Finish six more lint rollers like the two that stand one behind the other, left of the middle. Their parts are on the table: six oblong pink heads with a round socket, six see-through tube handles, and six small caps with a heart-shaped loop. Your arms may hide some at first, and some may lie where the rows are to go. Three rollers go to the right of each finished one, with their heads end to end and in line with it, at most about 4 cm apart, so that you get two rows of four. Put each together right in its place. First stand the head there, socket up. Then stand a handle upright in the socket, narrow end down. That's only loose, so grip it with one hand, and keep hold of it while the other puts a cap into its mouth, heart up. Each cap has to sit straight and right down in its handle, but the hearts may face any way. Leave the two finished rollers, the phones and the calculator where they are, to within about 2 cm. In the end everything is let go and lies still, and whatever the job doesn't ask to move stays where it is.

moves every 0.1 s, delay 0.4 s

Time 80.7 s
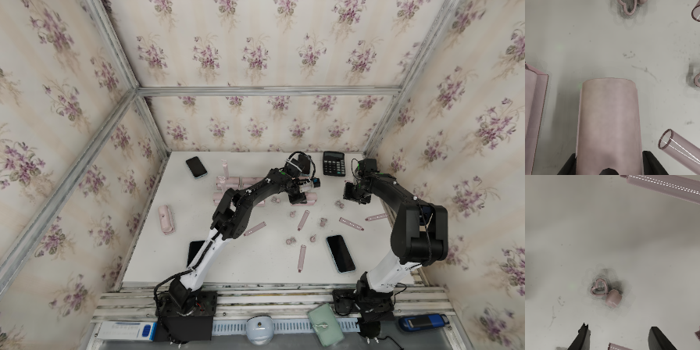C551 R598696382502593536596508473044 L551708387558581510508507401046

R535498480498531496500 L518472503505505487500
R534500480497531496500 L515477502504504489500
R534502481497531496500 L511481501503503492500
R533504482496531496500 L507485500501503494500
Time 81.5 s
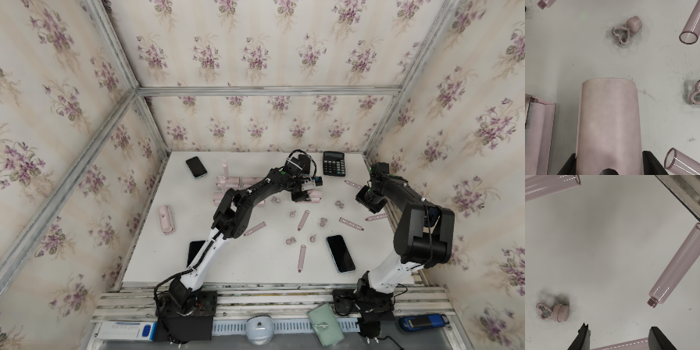C551 R614698372516596524567508426044 L556704388567574509501511401046

R524502495497519495500 L500494501
R523502496497517494500 L499495501
R521501496498515494500 L499496501
R520500496498514494500 L499497500
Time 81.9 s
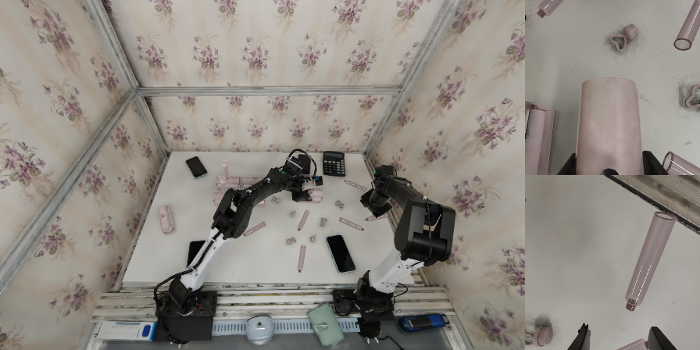C551 R619701368518597517550506413044 L556703388569572508500511401046

R519499497498512494500 L499497500
R519500498498512494500 L499497500
R519500498498512494500 L499498500
R517500497498510494500 L499498500
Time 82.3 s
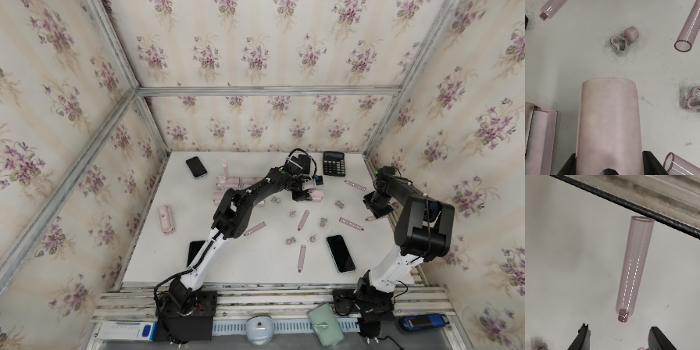C551 R623704367519597512537504407044 L557702388569572508500511401046

R516498497498508494500 L499498500
R514496498498506493500 L499498500
R513496498498504493500
R513496498498504493500 L499498501
